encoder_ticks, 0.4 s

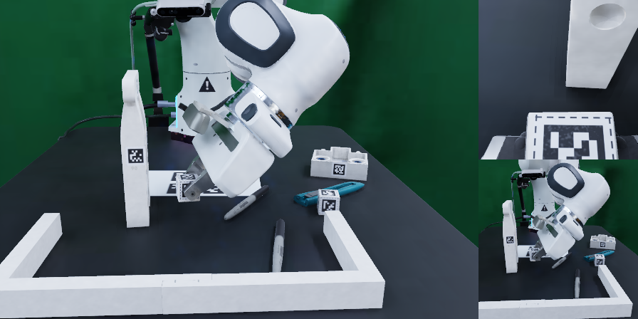R joints 33 30 -26 -135 -63 142 14, 470 -36 59, 10 -71 -69, -99 -14 0, 29. Camera 1059 -27 279, -95 9 -30, 10 100 1
2427,2386,1749,517,1328,3659,2208,29

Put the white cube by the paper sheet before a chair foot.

2394,2440,1736,532,1318,3707,2254,24
